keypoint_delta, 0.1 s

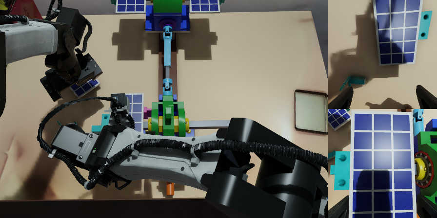R -89 690 231, 4 86 51, 100 -5 1, 94. L -242 763 414, -7 99 7, 80 1 59, 93. Camera 856, -1 91 41, 100 1 0

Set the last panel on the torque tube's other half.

R500500500495500500504500500 L517522523477492539479496522
